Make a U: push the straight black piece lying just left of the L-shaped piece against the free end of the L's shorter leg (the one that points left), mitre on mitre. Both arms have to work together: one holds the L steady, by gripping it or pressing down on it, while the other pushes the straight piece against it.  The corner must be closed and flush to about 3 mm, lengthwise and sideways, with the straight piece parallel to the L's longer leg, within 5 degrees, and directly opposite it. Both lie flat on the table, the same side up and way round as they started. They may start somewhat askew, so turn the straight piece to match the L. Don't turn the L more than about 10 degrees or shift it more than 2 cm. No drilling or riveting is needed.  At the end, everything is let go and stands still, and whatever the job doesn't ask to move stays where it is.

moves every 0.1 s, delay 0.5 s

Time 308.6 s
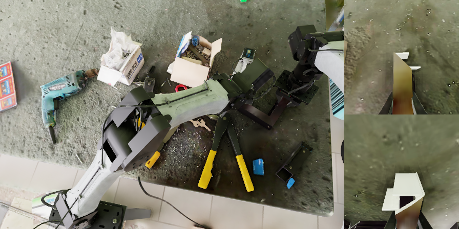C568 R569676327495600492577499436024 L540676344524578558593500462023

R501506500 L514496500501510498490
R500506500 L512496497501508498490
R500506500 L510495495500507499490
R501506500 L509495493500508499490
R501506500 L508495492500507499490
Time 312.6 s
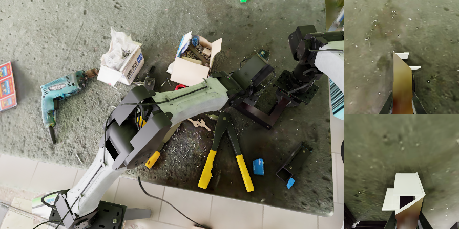C568 R569676327495600492577499436024 L547676343539578549579499439023

R501506500 L500500500
R501506500
R501506500
R501506500 L499501499
R501506500 L499502497499500501490
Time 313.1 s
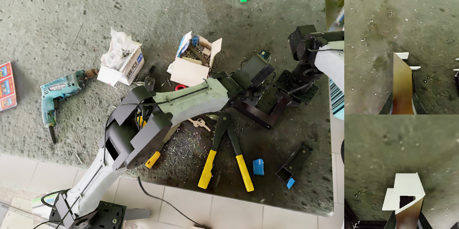C568 R569676327495600492577499436024 L548676342541578548578498438023

R501506500 L499503496
R501506500 L498503495499500502490
R501506500 L498503496
R501506500 L498503496
R501506500 L498503496
R501506500 L498503496
R501506500 L498503496
R501506500 L498503496
R501506500 L498503496
R501506500 L498503496
R501506500 L498503497
R501506500 L498503497
R501506500 L498503497
R501506500 L498503497
R501506500 L498503497
R501506500 L498503497
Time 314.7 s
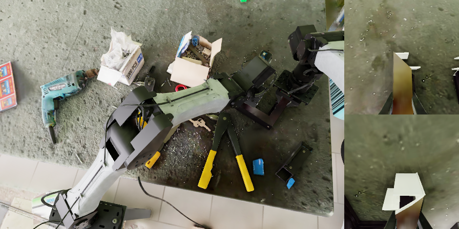C568 R569676327495600492577499436023 L548676342540578549578499438023

R501506500 L498503497
R501506500 L498503497
R501506500 L498503497
R501506500 L498503497
R501506500 L500500500500500500490
R501506500
R501506500
R501506500
R501506500 L500500502
R501506500 L499500504
R501506500 L499500504
R501506500 L499500504
R501506500 L499499504500500500514
R501506500 L499498505500500500514
R501506500 L499494507500500500526
R501506500 L502487511501500498515
R501506500 L504475513503500496515
R501506500 L504468513503500496508
R500504500 L501465513503500496505
R500502500 L499459516504499495500
R500502500500500500518 L497458518504499495500
R500501500500500500518 L497459520504499495500
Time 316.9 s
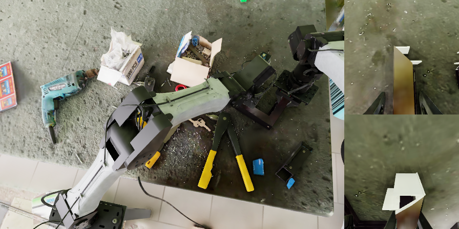C568 R569676327495600492577499436023 L547676341538580546578500437053

R500499500500500500533 L497462519505499495500
R500496501500500500519 L496466516504500495500
R500488501501500500510 L496467511504500495500
R501479501502500500500 L496467508504500495500
R502465501504500500500 L495468505504499495500
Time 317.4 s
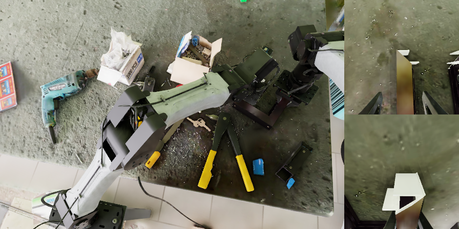C568 R569677327495600492577499436039 L546669341537581545578500437058

R503452501506500500500 L494471502504499496500
R503447503508500500500 L495476502504499496500
R504445503508500500500 L495479501503499496500
R505451502507500500500 L495480502503499496500
R506458500506500500500 L496480502503499496500
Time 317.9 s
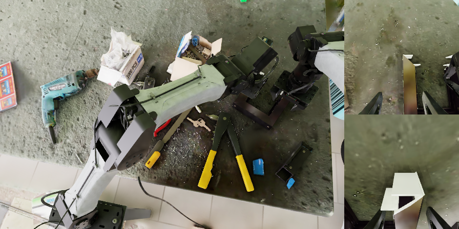C568 R569675326495599491577498436058 L543661342538580546578500437058

R507464498505500500500 L498479503504499495500
R506466499505500500500 L499480504504499495500
R506467501506500500500 L500482504504499495500
R505468503506500500500 L501483505504499495500
R505469503506500500500 L500483504504499495500
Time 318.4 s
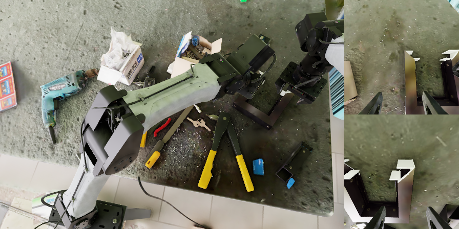C568 R569664326495600496577501436058 L540658339537581546578500437058

R505469503506500500500 L501482503504499495500
R506469502506500500500 L501481503504499495500
R506472502506500500500 L503482505504499495500
R506474502506500500500 L503484506504499495500
R505477503506500500500 L502487507504498495500
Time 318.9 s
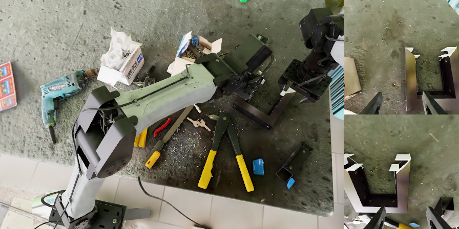C568 R569659325495600496577502437058 L538656338537581546578500437058

R505478503505500500500 L502487507504498496500
R506479503505500500500 L503486508504498495500
R506479503505500500500 L504485509504498495500
R505480504505500500500 L504485509504498495500
R505480504505500500500 L504485509504498495500
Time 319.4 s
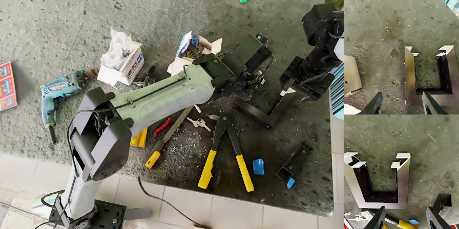C568 R569657325495600497577502437058 L538655337537581545577500437058

R506480504505500500500 L504485509504498495500
R506481503505500500500 L504485509504498495500
R505482503505500500500 L504485509504498495500
R505482503505500500500 L504486509504499495500
R505482503505500500500 L503489507503499496500
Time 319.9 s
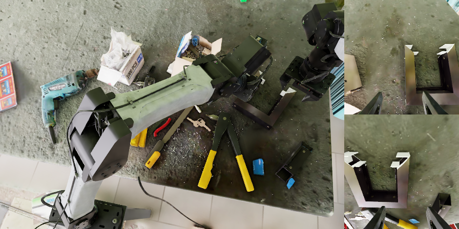C568 R569656325495600497577502437058 L538655336537581545577500437058

R506482503505500500500 L503494504502499498500
R506482503505500500500 L501498503
R505483503505499500500 L501500502
R504485502504499500500 L500500503
R503486502504499500500 L501500502
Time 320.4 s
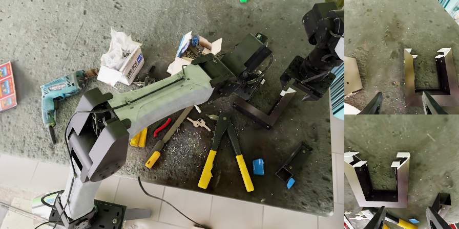C568 R569656325495600497577502437058 L539652337540578547578499437058

R503486502503499500500 L501500502
R503486502503499500500 L501500502
R503486502504499500500 L500500503
R503487502504499500500 L500500503
R503488502503499500500 L501500502
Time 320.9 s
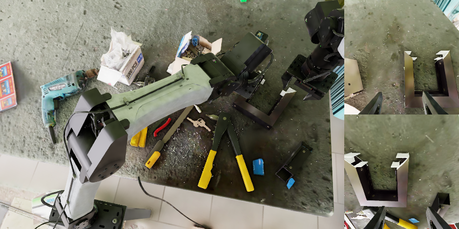C568 R570655325495600498577503436058 L539651338540578548578499437058

R503488501503499500500 L501500501
R503488501 L501500502
R503488501503499500500 L501500502
R503488501503499500500 L501500502
R503488501503499500500 L501500502
R503488501503499500500 L501500502
R503488501503499500500 L501500502
R503489501
R502491502
R501495502 L500502501
R500498502 L500503500
L500503500
L500503500
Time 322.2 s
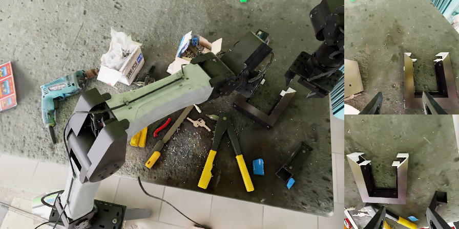C568 R571652325494600500577504437058 L539650338540577549578499437058

done
